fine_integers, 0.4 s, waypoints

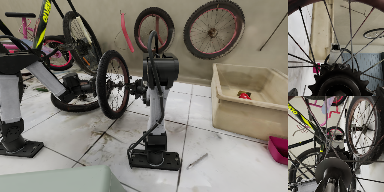R 318 -136 200, 45 89 0, 1 -1 -100, 14. L 333 -16 189, 35 -93 5, 2 7 100, 91. Camera -331 -301 494, 87 9 -48, 10 -100 -1
31770,-13576,20027,-15448,3587,-3754,1431,33255,-1583,18945,14906,3078,2515,9141

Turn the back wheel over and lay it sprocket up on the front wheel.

31621,-12958,19619,-15511,3640,-3389,0,32656,-2812,19270,14854,3042,2566,9179
